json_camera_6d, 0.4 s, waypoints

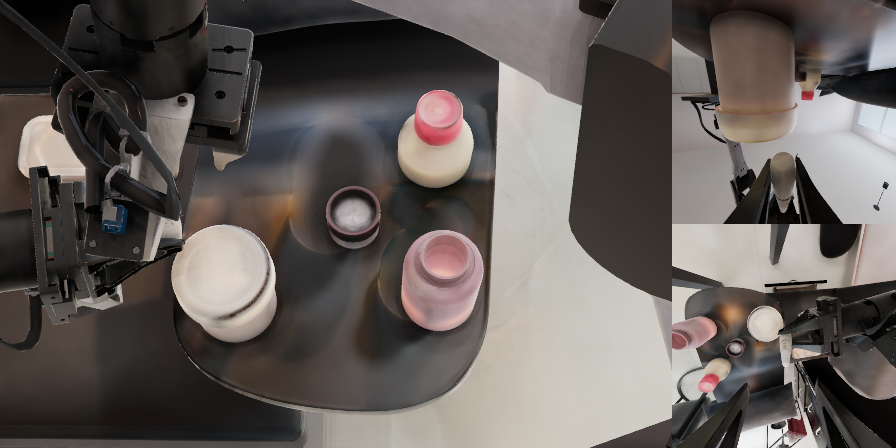R -108 -49 567, -12 45 88, -99 -13 -7, 65. L -127 5 664, 97 -14 21, -21 -88 42, 22. Camera 1328, -5 -41 -91
{"right": {"position": [-0.108, -0.049, 0.567], "rotation": [-0.085, 0.883, -0.462, -0.989, -0.130, -0.065], "gripper": 0.065}, "left": {"position": [-0.127, 0.005, 0.664], "rotation": [-0.124, 0.453, 0.883, -0.214, -0.881, 0.422], "gripper": 0.022}}

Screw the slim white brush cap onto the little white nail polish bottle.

{"right": {"position": [-0.109, -0.030, 0.596], "rotation": [-0.072, 0.878, -0.473, -0.994, -0.104, -0.041], "gripper": 0.057}, "left": {"position": [-0.128, 0.005, 0.664], "rotation": [-0.124, 0.453, 0.883, -0.214, -0.881, 0.422], "gripper": 0.000}}
